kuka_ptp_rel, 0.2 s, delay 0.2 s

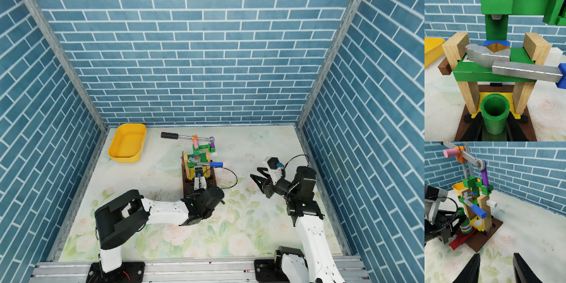R joints -10 51 32 -6 -52 -20, 285 -220 227, 68 68 -27, 70 -71 -1, 39. L joints -62 110 58 17 -65 -34, 335 4 125, 96 13 -25, 14 -99 1, 26. Camera -126 -45 914, 64 -1 -77, -2 -100 0

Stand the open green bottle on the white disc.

R: GRIP(39.4)
L: PTP_REL {A1 0.69, A2 0.41, A3 -0.41, A4 1.71, A5 0.60, A6 0.96}
L: GRIP(0.0)
